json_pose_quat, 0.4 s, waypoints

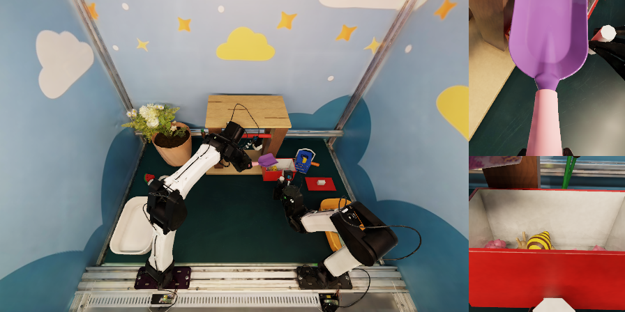R 377 -181 116, 95 3 -31, 3 -100 0, 20. L 390 -20 225, 22 -57 -79, -88 -47 9, 22. Camera -105 57 884, 64 -2 -77, 0 -100 2
{"right": {"position": [0.377, -0.181, 0.116], "rotation": [0.008, -0.811, -0.014, -0.585], "gripper": 0.020}, "left": {"position": [0.390, -0.020, 0.225], "rotation": [0.201, 0.821, -0.473, 0.250], "gripper": 0.022}}

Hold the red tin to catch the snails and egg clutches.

{"right": {"position": [0.357, -0.183, 0.116], "rotation": [0.008, -0.810, -0.009, -0.587], "gripper": 0.003}, "left": {"position": [0.374, -0.016, 0.233], "rotation": [0.193, 0.827, -0.464, 0.251], "gripper": 0.004}}
